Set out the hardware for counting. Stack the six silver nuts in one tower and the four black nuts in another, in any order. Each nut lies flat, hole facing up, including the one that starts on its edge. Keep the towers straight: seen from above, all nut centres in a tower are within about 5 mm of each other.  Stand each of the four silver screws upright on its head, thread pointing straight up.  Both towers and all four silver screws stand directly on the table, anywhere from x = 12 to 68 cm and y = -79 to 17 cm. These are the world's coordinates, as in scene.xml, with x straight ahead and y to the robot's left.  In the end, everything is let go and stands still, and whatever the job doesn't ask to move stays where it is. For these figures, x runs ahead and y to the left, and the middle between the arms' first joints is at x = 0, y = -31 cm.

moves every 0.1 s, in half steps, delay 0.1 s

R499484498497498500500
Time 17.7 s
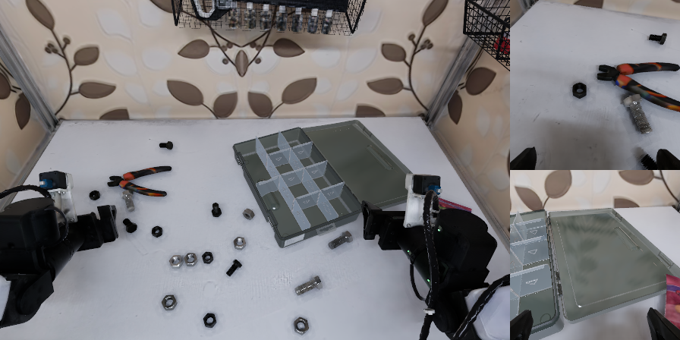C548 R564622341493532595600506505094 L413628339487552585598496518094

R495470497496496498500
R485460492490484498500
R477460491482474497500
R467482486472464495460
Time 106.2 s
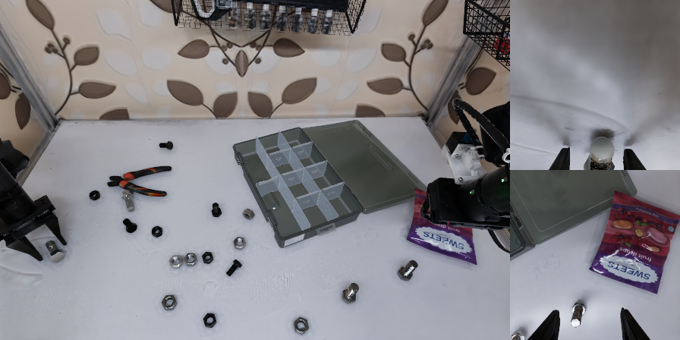C548 R578609326505592540599500489049 L395639324528592472570500571041

L500504506
L500504506
L500504506
L498502504
L500502503
L501502504
L501502504
L501502504
L500502503
L500502503
L500502503
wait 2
L498502501503502500465
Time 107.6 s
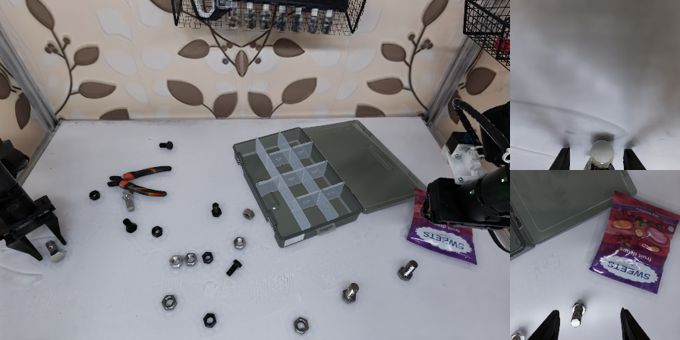C548 R578609326505592540599500489049 L395640324528592472571500571041

L498502501502502499465
L500500500502502499484
L501500502500502500493
L501500502500500500493
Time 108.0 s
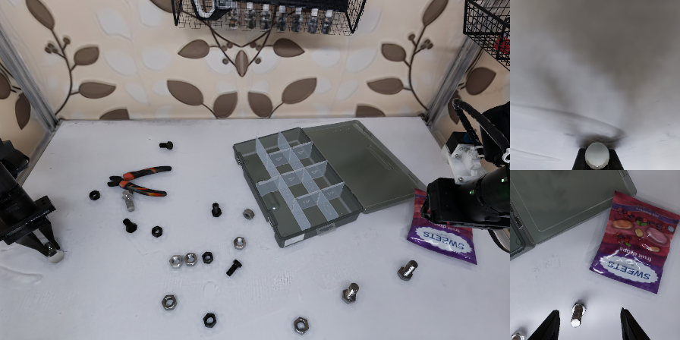C548 R578609326505592540599500489049 L395640324527592472571500570015

L501500502500500500493
L498480501
L498462501
L498438501509500508490
L498416504516498515490
L497418503526496525490
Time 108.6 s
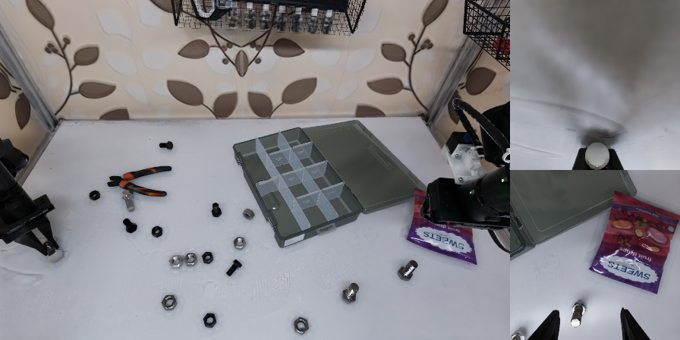C548 R578609326505592540599500489049 L394639324526592473571500570015

L498426504536494533490
L498450507539494537490
L491468518542492540490
L485476529547490544490
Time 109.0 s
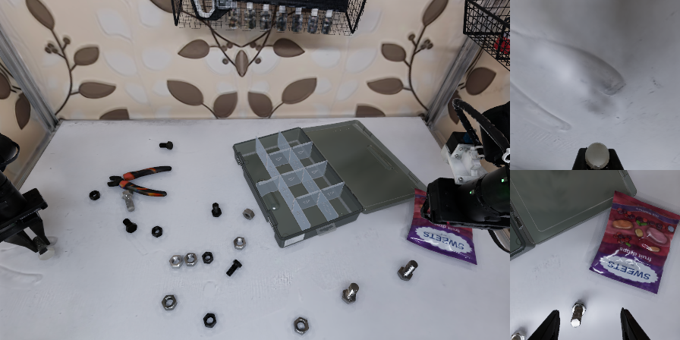C548 R578609326505592540599500489049 L395631321514598484571501570015

L480474535549490545490
L477470541553490547490
L475466545554490548490
L475464545557490549490
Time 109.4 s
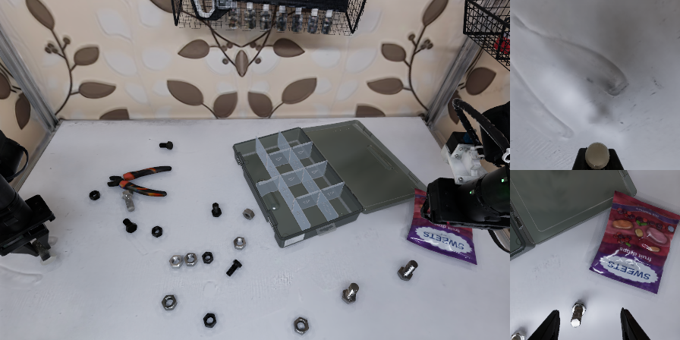C548 R578609326505592540599500489049 L396631320495600499570504571015

L475460548557488549490
L472456550558488550490
L472454553560488549490
L472450553561488550490
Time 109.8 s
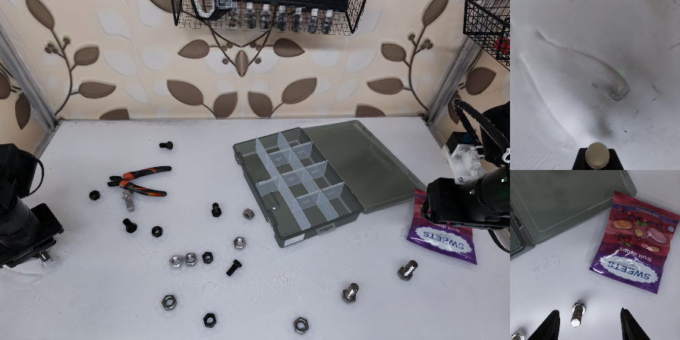C548 R578609326505592540599500489049 L395632319475596515569506573015

L470446551561488550490
L472440553562488552490
L472436553564488551490
L472432553567486551490
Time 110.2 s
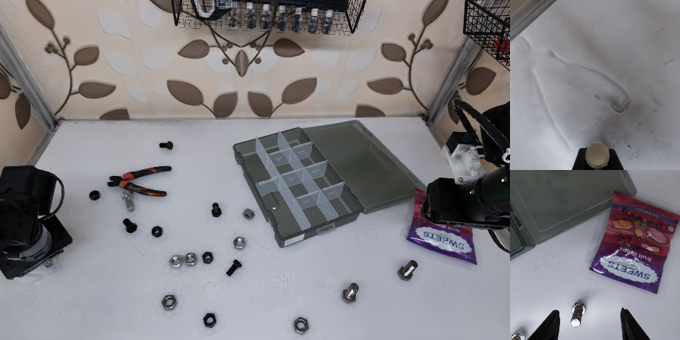C548 R578609326505592540599500489049 L394633320456585530567509573015

L473428552567486551490
L475424550568486550490
L477420551568488550490
L478426548567488548490
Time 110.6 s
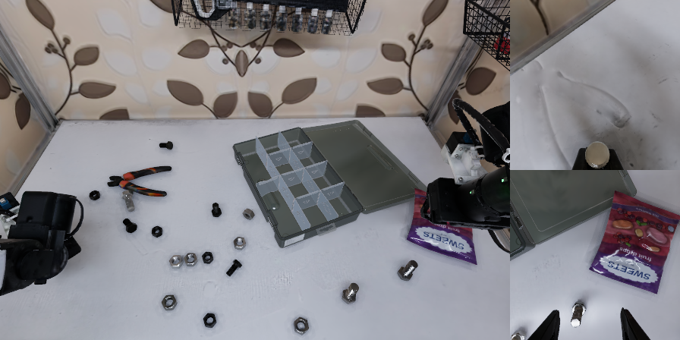C548 R578609326505592540599500489049 L393633321439566543565511575015

L481434545564488548490
L484444543556488539490
L485442541553488528490
L488446539547490518490
